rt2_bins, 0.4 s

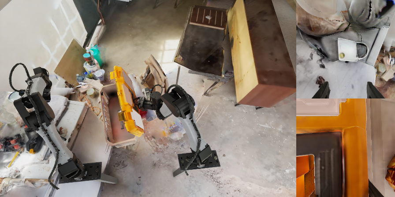R 385 19 12, 36 90 -25, 7 -29 -95, 52. L 442 581 63, 0 58 -82, 97 18 13, 50. Camera -113 -45 916, 50 -3 -87, -9 -100 -2

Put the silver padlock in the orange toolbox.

0 128 128 128 128 128 128 224 128 128 128 128 129 128 119
